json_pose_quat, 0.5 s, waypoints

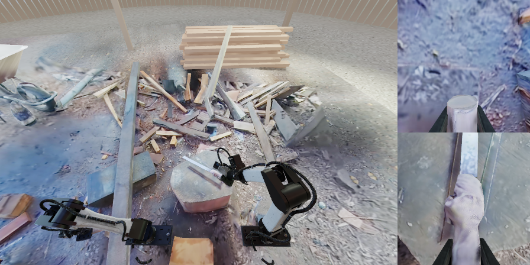R 298 -101 278, 29 43 -85, 87 -49 5, 30. L 33 703 94, -7 35 -93, 96 28 4, 29. Camera -107 22 1157, 66 2 -75, 1 -100 -2
{"right": {"position": [0.298, -0.101, 0.278], "rotation": [0.117, -0.829, -0.489, -0.245], "gripper": 0.030}, "left": {"position": [0.033, 0.703, 0.094], "rotation": [0.134, -0.588, -0.788, -0.123], "gripper": 0.029}}

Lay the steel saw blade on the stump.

{"right": {"position": [0.281, -0.108, 0.239], "rotation": [0.149, -0.821, -0.509, -0.211], "gripper": 0.000}, "left": {"position": [0.029, 0.716, 0.110], "rotation": [0.166, -0.589, -0.780, -0.131], "gripper": 0.000}}
